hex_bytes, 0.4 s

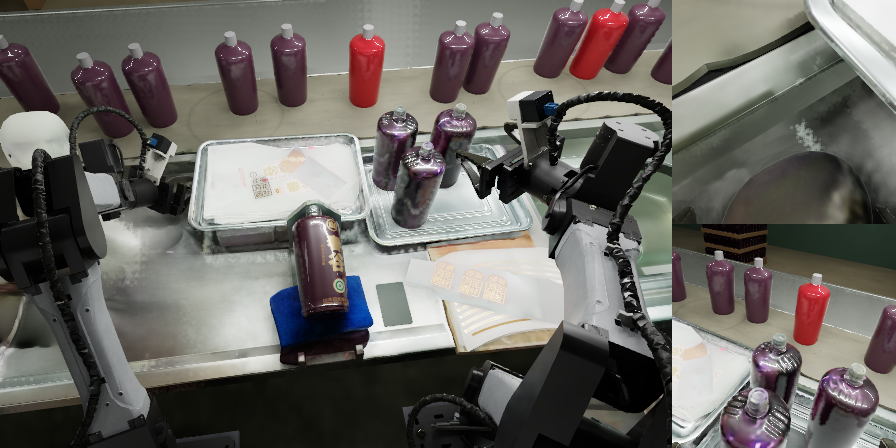R 229 441 480, -51 19 84, 84 -11 53, 92. L -338 698 620, 34 62 70, 90 0 -44, 85. Camera 711, 1 80 60, 100 -1 0

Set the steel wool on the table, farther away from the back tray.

8008018007F87FC7F801680080080080080080013E
